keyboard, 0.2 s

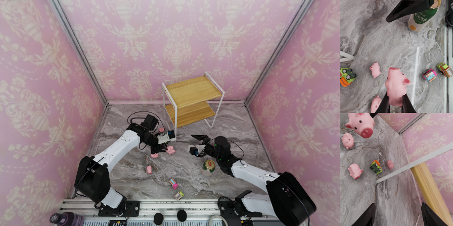R 121 750 405, -73 31 61, 19 -76 62, 66. L -29 748 357, 60 80 -3, 15 -15 -98, 16. Camera 906, -1 77 63, 100 1 0

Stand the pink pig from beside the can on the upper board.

R> a20 r2 s21 i7 q8 l3 x1 L> r1 x16
